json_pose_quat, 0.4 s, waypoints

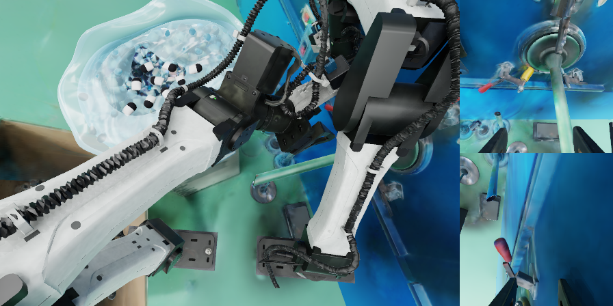R 420 -241 593, -13 -38 -92, 55 -80 25, 37. L 244 -141 695, 15 -85 -51, -95 -27 18, 56. Camera 52 -2 1071, 32 6 -95, 7 -100 -4
{"right": {"position": [0.420, -0.241, 0.593], "rotation": [0.167, 0.941, 0.269, -0.116], "gripper": 0.037}, "left": {"position": [0.244, -0.141, 0.695], "rotation": [0.356, 0.720, -0.486, 0.345], "gripper": 0.056}}

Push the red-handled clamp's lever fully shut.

{"right": {"position": [0.400, -0.215, 0.576], "rotation": [0.096, 0.919, 0.350, -0.152], "gripper": 0.036}, "left": {"position": [0.233, -0.127, 0.670], "rotation": [0.351, 0.757, -0.474, 0.283]}}
